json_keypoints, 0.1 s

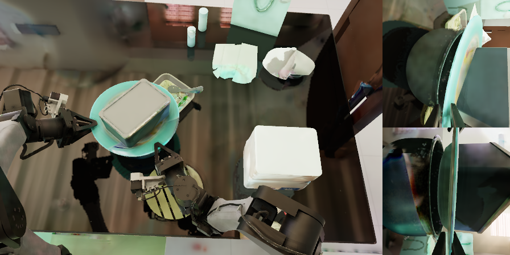R 323 98 126, 86 51 -8, 9 2 100, 7. L 382 290 134, 40 -75 -53, 26 -46 85, 14. Camera 7 13 903, 44 0 -90, 3 -100 2
{"right": {"points": [220.6, 36.7, 136.7, 322.2, 97.6, 112.9, 324.5, 98.2, 140.1]}, "left": {"points": [333.2, 379.8, 197.1, 385.9, 282.2, 148.2, 377.1, 297.9, 119.3]}}

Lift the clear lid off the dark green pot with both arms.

{"right": {"points": [214.3, 40.2, 163.0, 315.0, 104.4, 147.1, 315.7, 105.1, 167.1]}, "left": {"points": [312.0, 387.8, 223.8, 368.8, 295.2, 171.9, 364.1, 304.1, 154.6]}}
